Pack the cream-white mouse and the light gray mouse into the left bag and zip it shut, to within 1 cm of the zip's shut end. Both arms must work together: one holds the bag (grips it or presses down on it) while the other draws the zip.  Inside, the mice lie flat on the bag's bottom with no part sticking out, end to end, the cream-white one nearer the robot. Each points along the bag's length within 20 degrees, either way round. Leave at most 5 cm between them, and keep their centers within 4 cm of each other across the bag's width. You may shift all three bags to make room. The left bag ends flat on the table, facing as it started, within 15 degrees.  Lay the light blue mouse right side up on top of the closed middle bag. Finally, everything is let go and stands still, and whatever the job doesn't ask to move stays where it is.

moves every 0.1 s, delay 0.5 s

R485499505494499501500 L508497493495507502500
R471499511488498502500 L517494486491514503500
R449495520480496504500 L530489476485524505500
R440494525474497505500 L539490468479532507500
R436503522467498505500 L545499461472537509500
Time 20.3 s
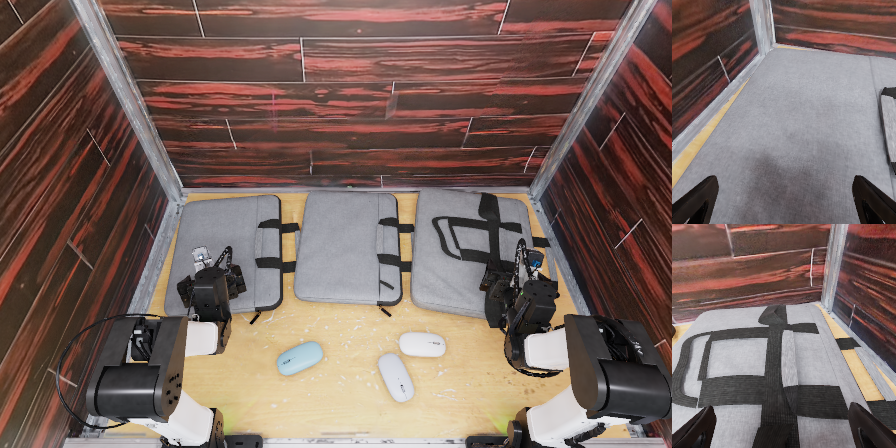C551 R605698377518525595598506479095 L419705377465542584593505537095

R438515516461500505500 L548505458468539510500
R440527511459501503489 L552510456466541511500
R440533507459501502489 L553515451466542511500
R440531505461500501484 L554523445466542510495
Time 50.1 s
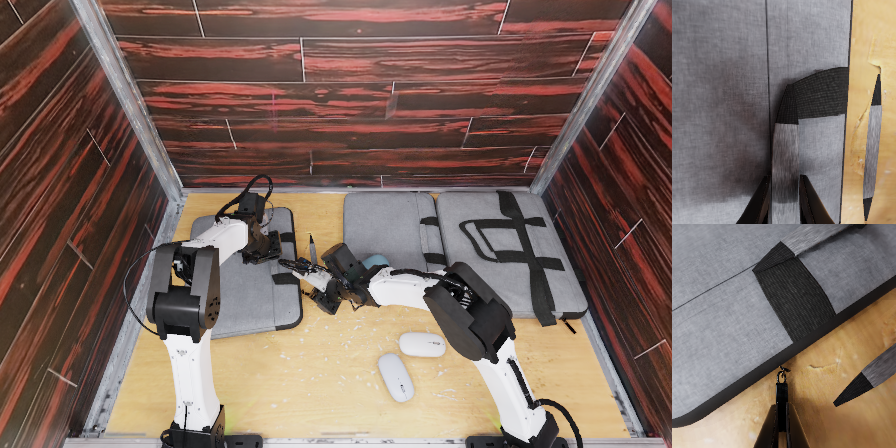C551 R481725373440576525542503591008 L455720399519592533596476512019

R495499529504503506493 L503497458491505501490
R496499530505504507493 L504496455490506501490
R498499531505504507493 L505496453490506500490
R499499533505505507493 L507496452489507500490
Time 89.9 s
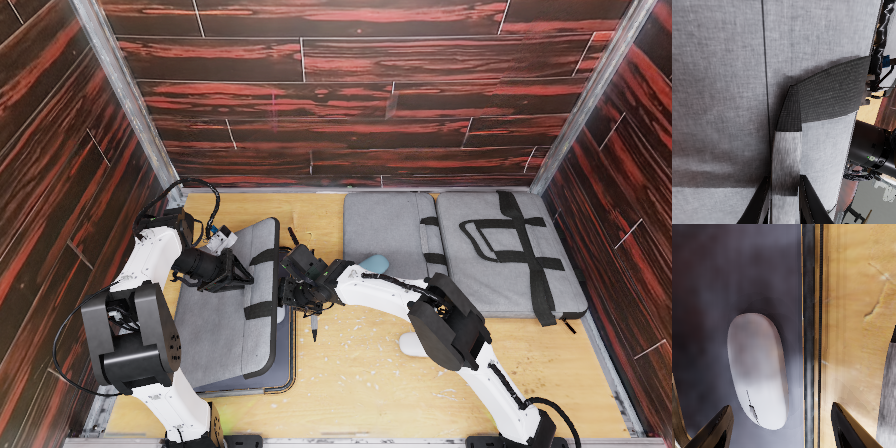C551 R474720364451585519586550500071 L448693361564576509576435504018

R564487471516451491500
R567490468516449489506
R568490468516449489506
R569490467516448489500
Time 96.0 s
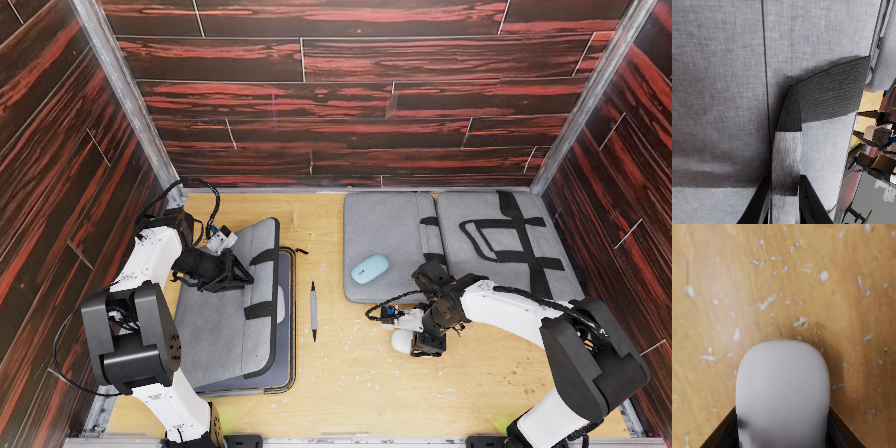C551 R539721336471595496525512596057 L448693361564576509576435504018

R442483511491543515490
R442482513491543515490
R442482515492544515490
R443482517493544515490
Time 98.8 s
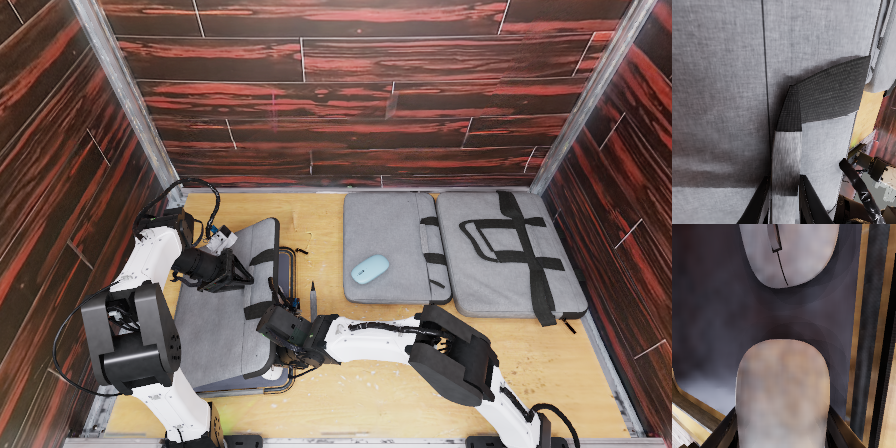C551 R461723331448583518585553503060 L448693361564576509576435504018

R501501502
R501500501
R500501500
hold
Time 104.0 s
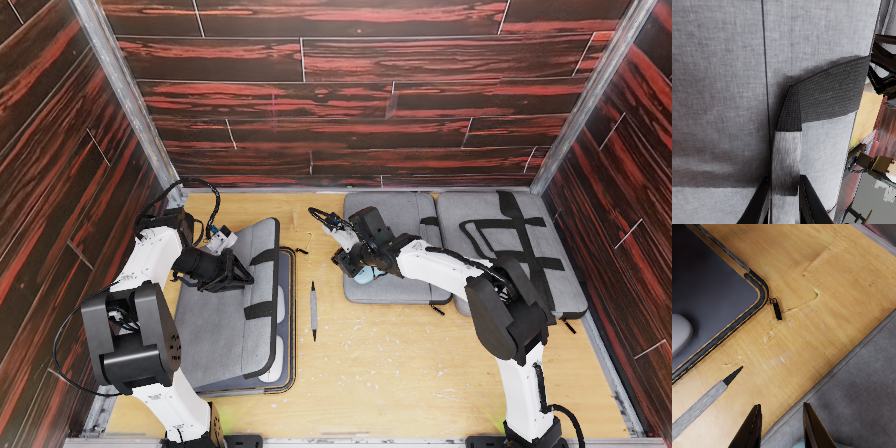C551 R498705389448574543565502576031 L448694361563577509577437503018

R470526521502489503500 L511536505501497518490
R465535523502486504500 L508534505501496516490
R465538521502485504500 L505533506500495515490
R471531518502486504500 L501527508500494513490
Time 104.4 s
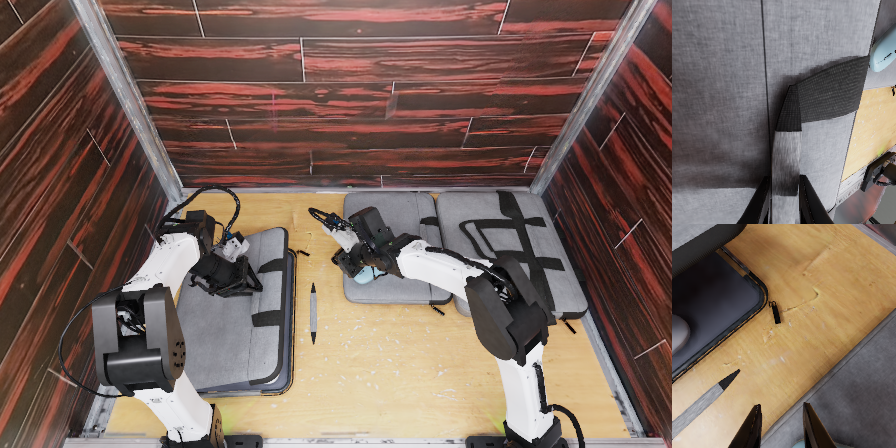C551 R498705389448573543565502576031 L452702361551586507586449502018

R475524515502488504500 L500523508501494511490
R484515510501491503500 L500517507501494507490
R491511506501494502500 L499512506501494505490
R496511503500495501500 L499507506501495503490
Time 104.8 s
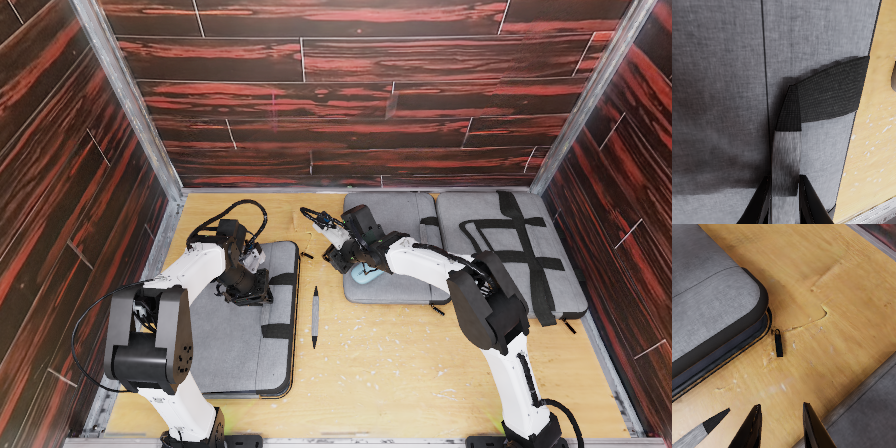C551 R490711395441571540558502581031 L456713359532594505595468499018

R497512503499496500500 L499504506501495502490
R498513502499497500500 L499504505501495501490
R498513503499497500500 L499504505501495501490
R499514501 L498504505501495501490
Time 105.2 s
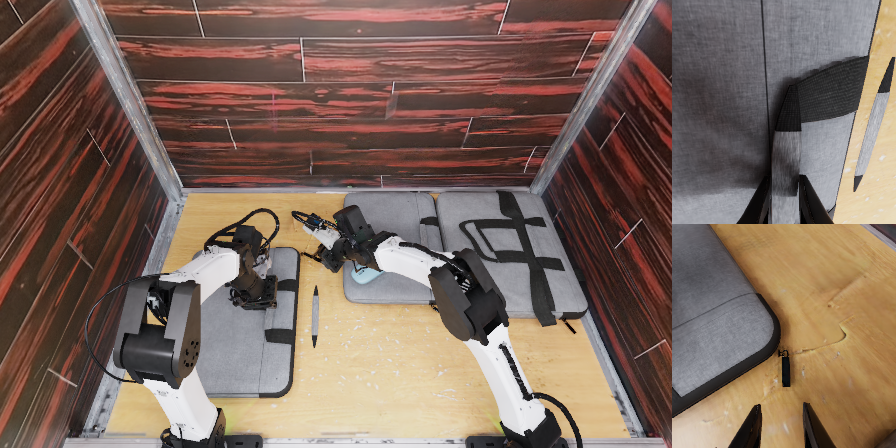C551 R484715399437568537552502585031 L457719360524597506597476499018

R500511501 L499503505501495501490
R499504500 L499503505501495501490
R499498500 L499503504500496500490
R499496500 L499503503500497500490
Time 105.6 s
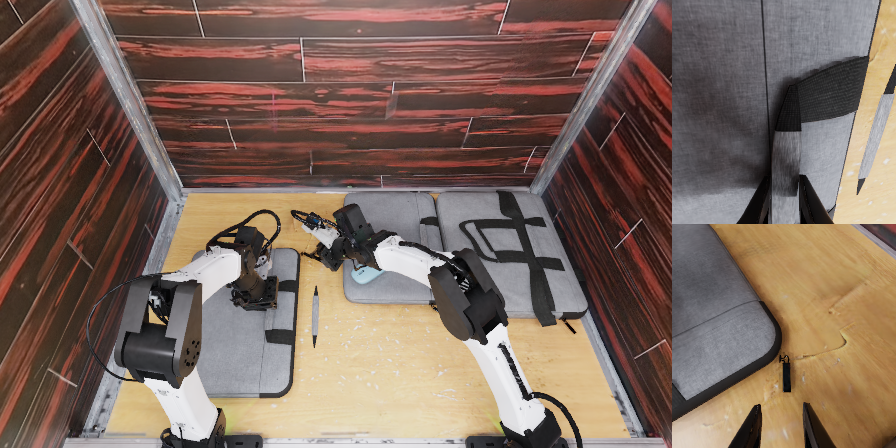C551 R483715399435567536550502586031 L457719360523597506597477499018

R499498500 L499503503
L499503503
L499503503
L499503503
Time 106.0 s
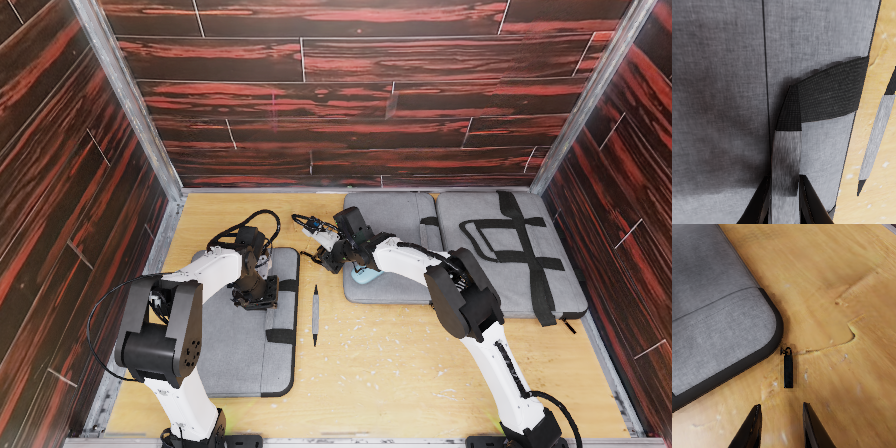C551 R483718399435568534549503587031 L457719360522597507597478501018

R497501500500501500494 L499503503
R494503501500502500494 L499503502
R492506503 L499502502
R493510505 L500502502
R493516505499503499500 L500502502
R493518505499503498500 L500502502
R492518505499502498500 L499502502
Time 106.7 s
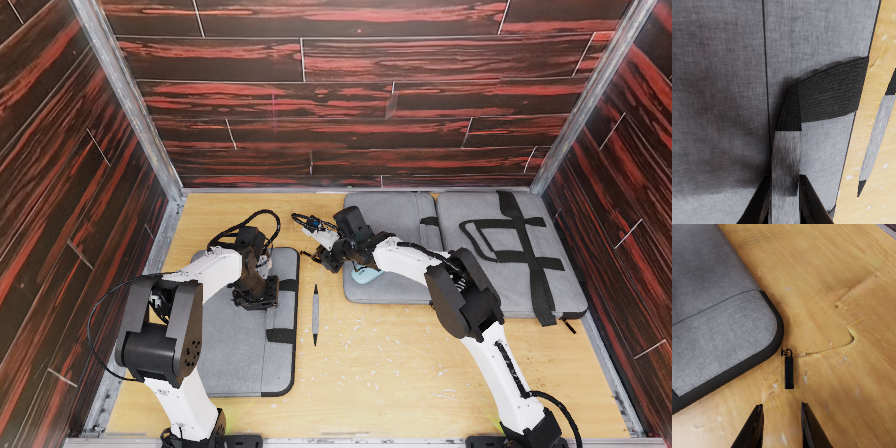C551 R483717400435567535549503587026 L457719360522597507598478501018

R491516505 L499502502
R492515503 L499502502
R494515501498502498500 L499502502
R495515498497502498500 L500502502
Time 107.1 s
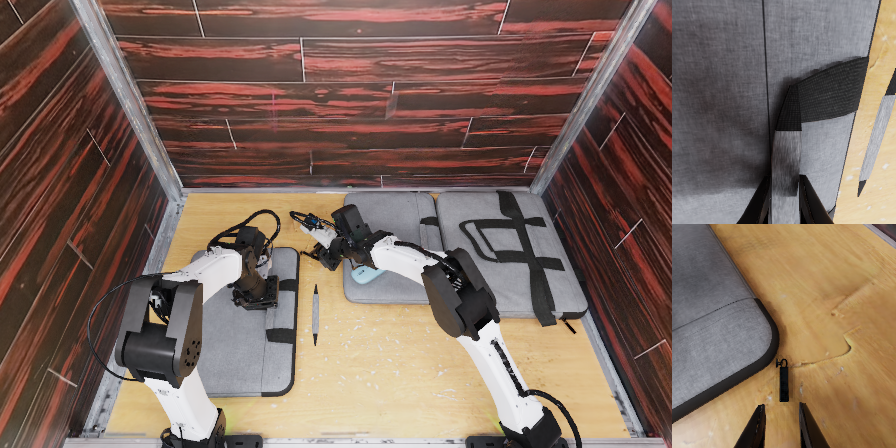C551 R481719402435567535549502587026 L457719360522597507598478501018

R496515498497502498500 L500502502
R497513496497502498500 L500502502
R498511495497502497500 L499502502
R499510495497502497500 L499502502
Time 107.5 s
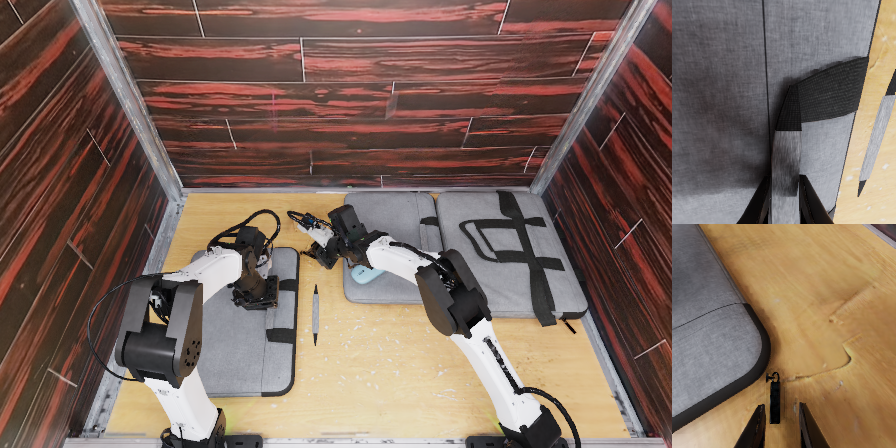C551 R479721405434566537549501587026 L457719361522597507598478501018

R499510495497502498500 L499502502
R499510495498502498500 L500502502
R500511495498501498500 L499502502
R501509496498501498500 L499502502
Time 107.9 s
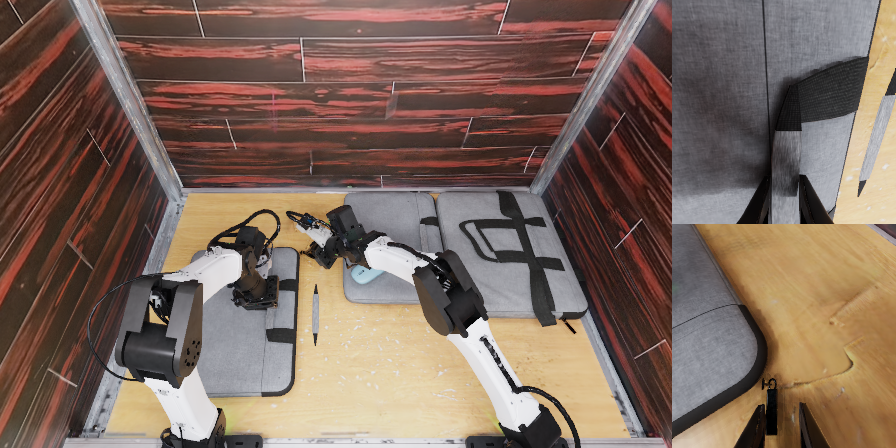C551 R478723406434566536550502587026 L457719361522597507598478501018

R502507497 L499502502
R503505498 L500502502
R502503499 L500502502
R501502499 L500502502
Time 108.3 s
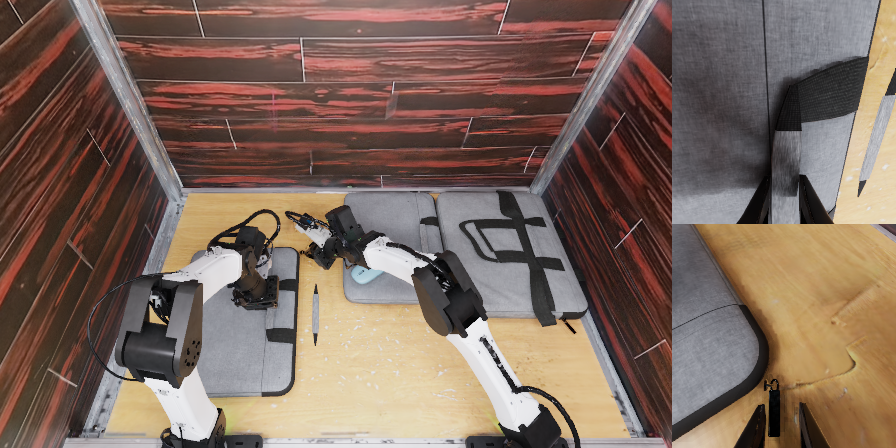C551 R478723406435566537550502586026 L457719361522597507598478501018

R501502499 L499502502
R501502499 L499502502
R501502499 L499502502
L500502501
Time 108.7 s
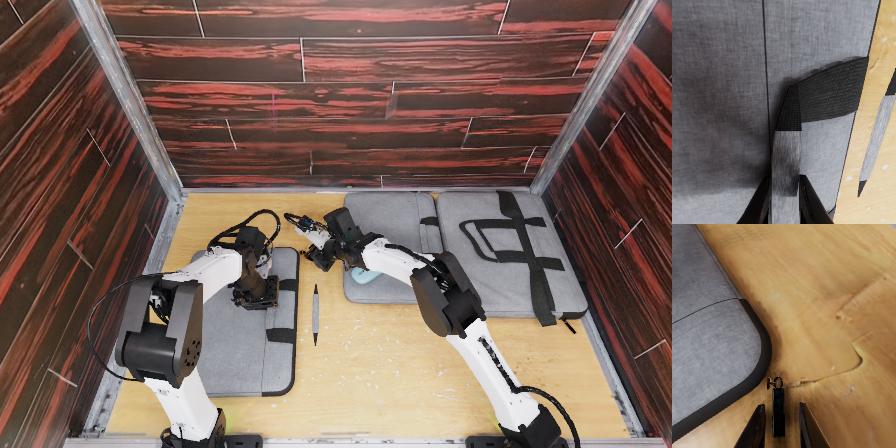C551 R478724405436567536551502586026 L457719361522597507598478502018

L500502501
L499502501
L499502501
R500499500500500500474 L499502501
R500499500500500500474 L500502501
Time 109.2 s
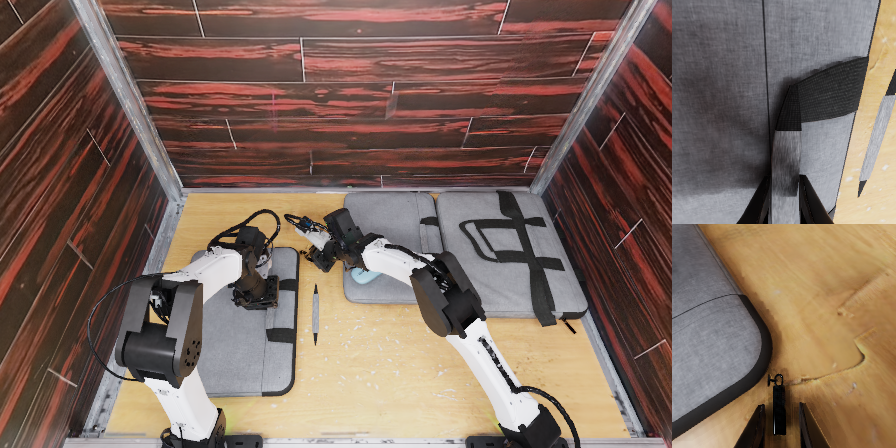C551 R478725405436568536551502586026 L457720361522597507598478502018

R500499500500500500492 L500502501
R500499501500500500493 L499502501
R500499501500500500493 L499502501
R500499501500500500493 L499502501
L500502501
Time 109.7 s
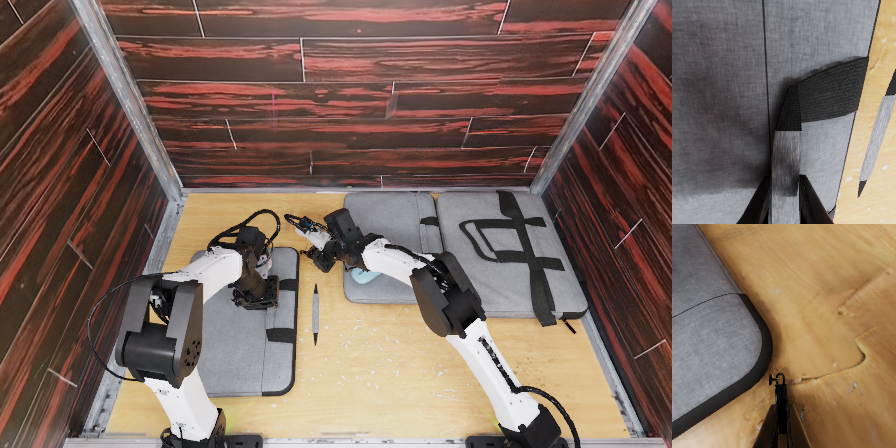C551 R478725405436568536551503586008 L457720361522597507598478502018

L500502501
L499503501
L499502501
L499502501
L500502501
L500502501
L500502501
R503500485 L499502501
R505500469 L499502501
R506501456500499499493 L499502501
R503500451 L499502501
R501500450499498497493 L500502501
R501500449498497497493 L500502501
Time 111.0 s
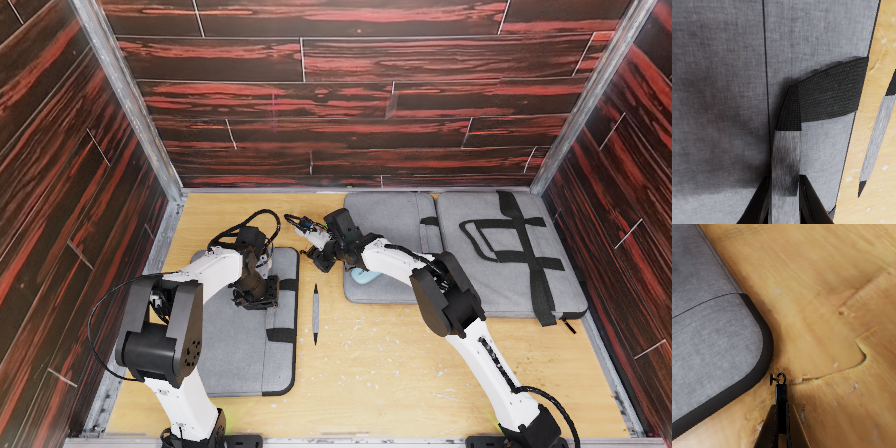C551 R478725405436568536551503586008 L457720361522597507598478502018

R502501447498497496493 L500502501
R503501446498498496493 L499502501
R504500446498498496493 L499502501
R505500446497498496493 L499502501
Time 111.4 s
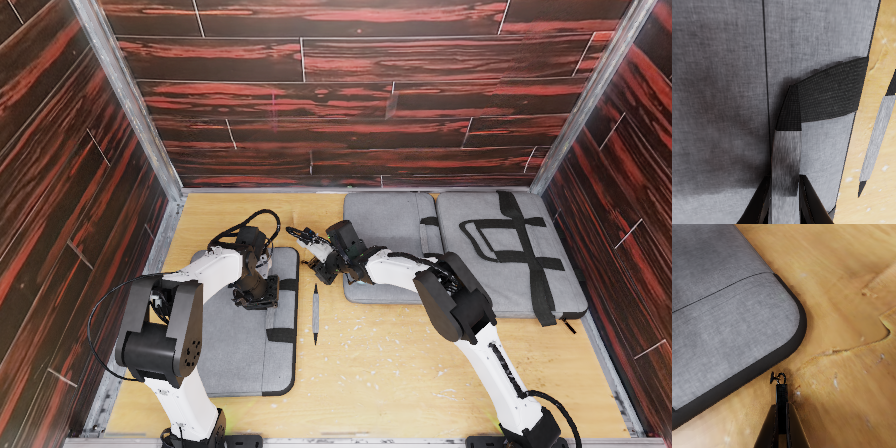C551 R479725393435567536551502586008 L457720361522597507598478502018

R505500445497497496493 L499502501
R505500444497497496493 L500502501
R505500442497497496493 L500502501
R505500441497496496493 L500502501
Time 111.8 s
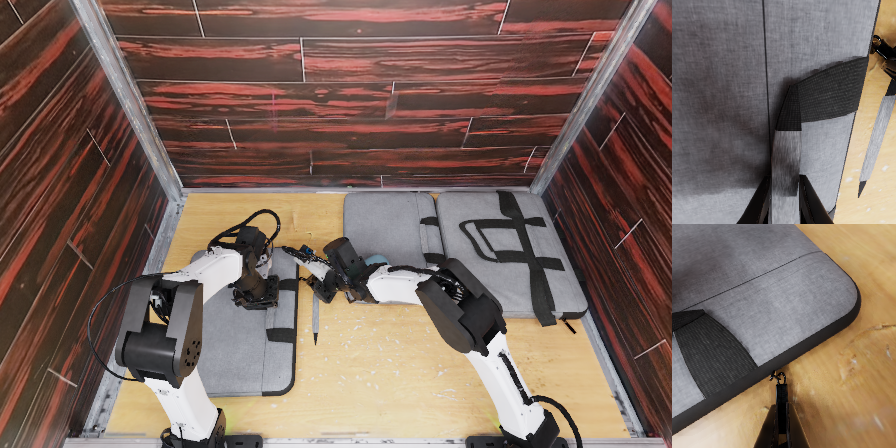C551 R479725379436568535549502587008 L457720361522597507598478502018

R505500440496496496493 L499502501
R505500438496495496493 L499502501
R505500437496495495493 L499502501
R505499435496494496493 L499502501
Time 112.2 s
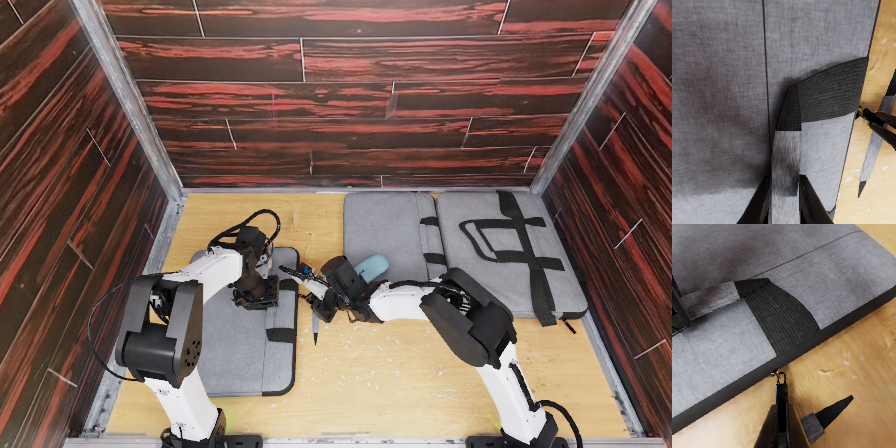C551 R479725366437569534549501587008 L457720361522597507598478502018

R504499435496494496493 L499502501
R504499435496493497493 L499502501
R504499436497493498493 L499502501
R504499436497493498493 L499502501
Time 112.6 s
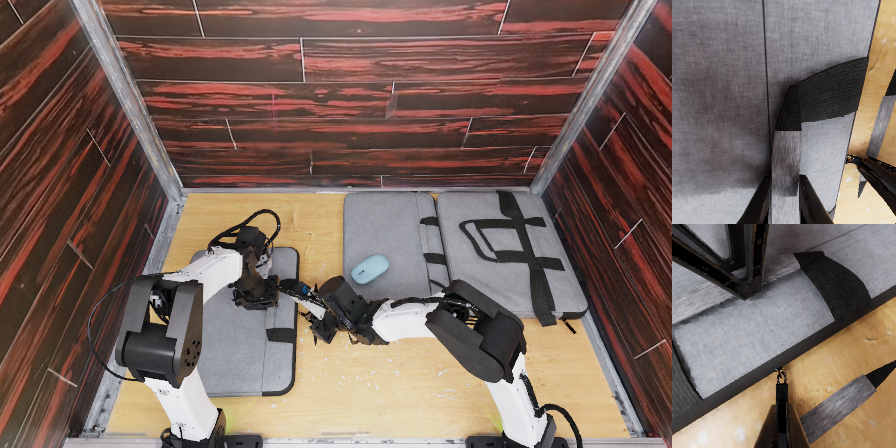C551 R480725353438571535549500587008 L457720361522597507598478502018

R504498437497493499493 L499502501
R503498439498494499493 L499502501
R504498438498498500493 L499502501
R504498437498502501493 L500502501
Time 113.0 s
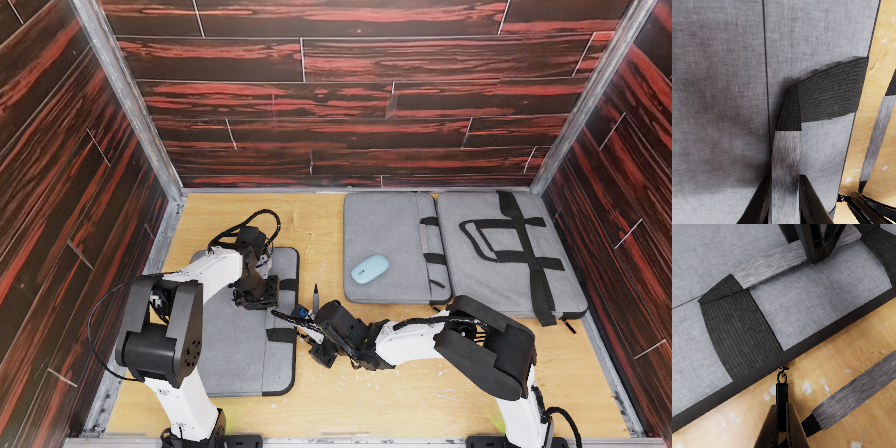C551 R480725341440572533548500588008 L457720361522597507598478502018

R502497438498506501493 L500502501
R499497442498509501493 L500502501
R492497453499511501493 L500502501
R488498467499514501493 L499502501
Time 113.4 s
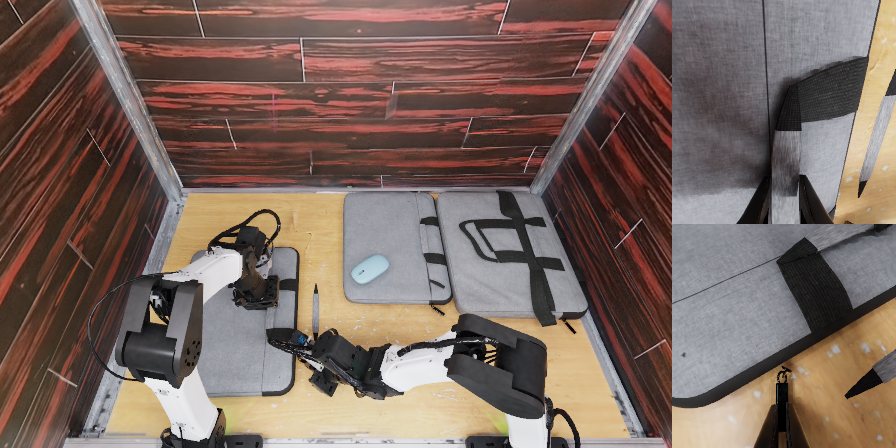C551 R481725326441574532547500588008 L457720361522597507598478502018

R478498478499512501493 L496502502
R471498484499509500493 L496503502
R466498493499505500493 L496502502
R465498501499504500493 L496502502
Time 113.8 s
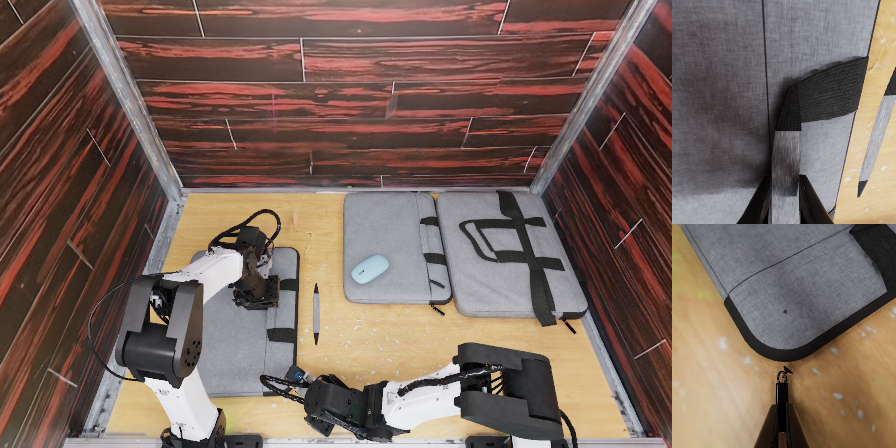C551 R480725307443574537554500584008 L458719360522597507597477503018

R468499504 L496502502
R470499505 L496502502
R475499505 L497502502
R476499503 L499502500
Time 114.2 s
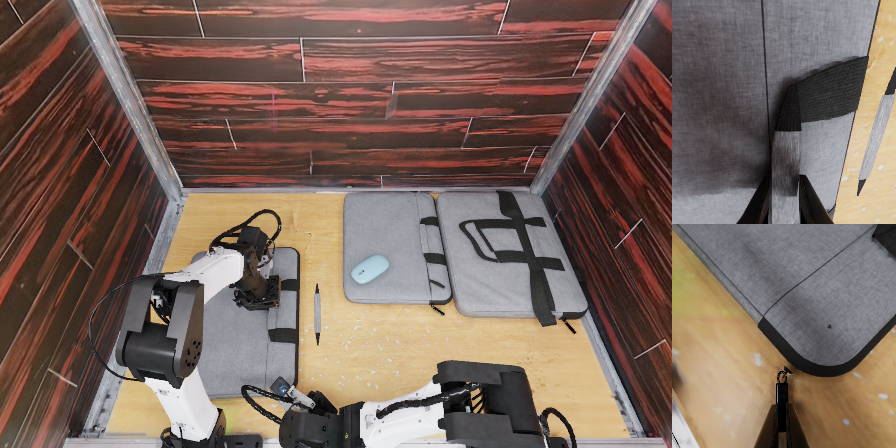C551 R470725303448574543564500577008 L458719360522597507597477503018

R483499501500497502493 L501502499498497499490
R488499500500497503493 L502502498497495498490
R496499500500497503493 L503502497497495497490
R503499500500497503493 L503502497497494497490
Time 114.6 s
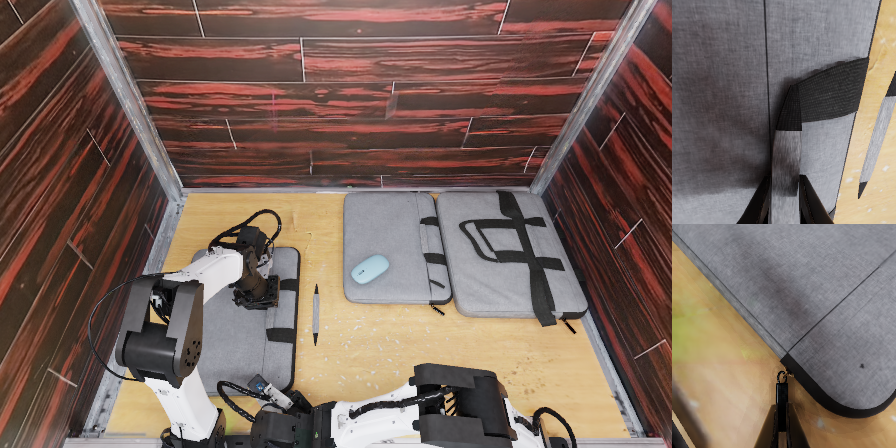C551 R462725305451574545567499575008 L457720361520598508598479499018

R502499500500496503493 L503502497497495497490
R502499500500497503493 L503502497497495497490
R502499500500497502493 L503502497497494497490
R502499500 L503502497497495497490
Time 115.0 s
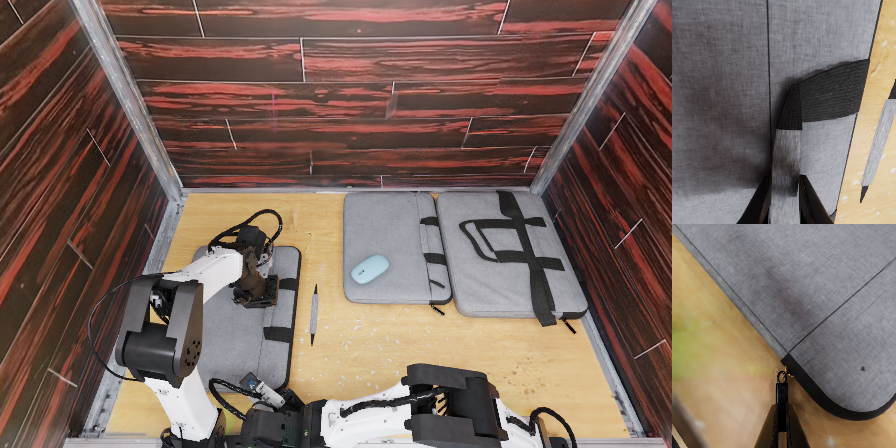C551 R460725305452575545567498574008 L456720362519598509598481497018

R502499500 L503502497497495497490
R502499500 L503502497497495497490
R502499500 L503502497497495497490
R502499500 L503502497497495497490
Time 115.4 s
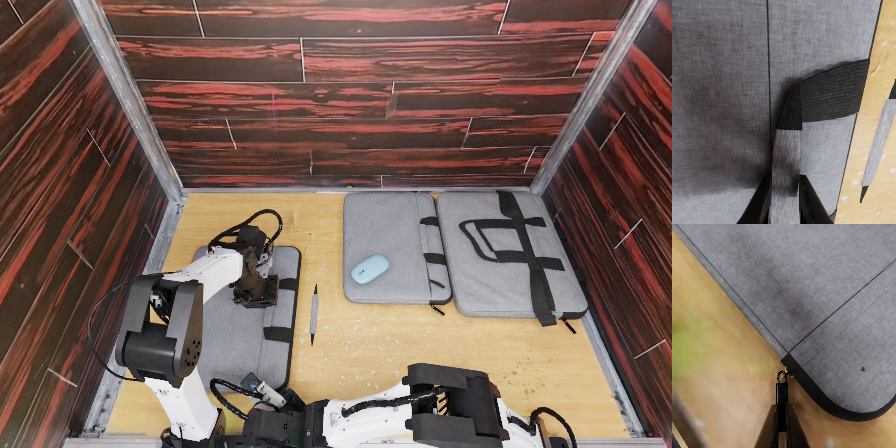C551 R460725305450574545566499575008 L456720362519598509598481497018

R507500498 L503502497497494497490
R512500496 L503502497497495497490
R512500496500498501514 L503502497497495497490
R511500497499498499506 L503502497497495497490
R508500498 L503502496497495497490
R505496499 L503502496497495497490
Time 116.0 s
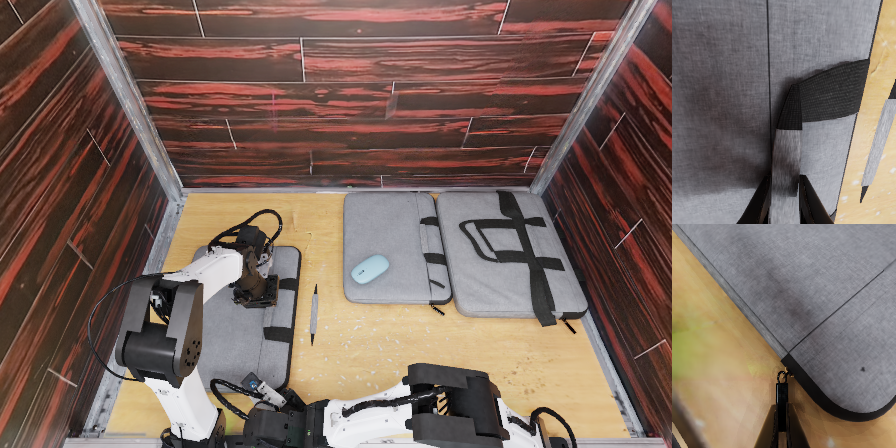C551 R460725305450574545566500575008 L456720362519598509598481497018

R505496499500499500514 L503502496497495497528
R506497499500499500514 L503502496497495497528
R510490496500499500508 L502502496497497498522
R513483494 L497503494496499500500
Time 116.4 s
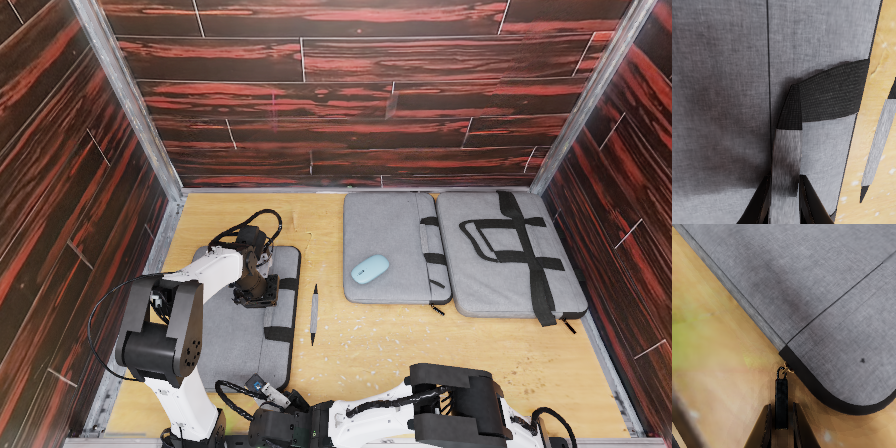C551 R461726305449574544566500575014 L456720362519598509598481498018

R514476491 L496496493497500501500
R511470489 L494489492497501501500
R508469488501500503500 L492482491497501501500
R507472490501501503500 L491474491497501501500
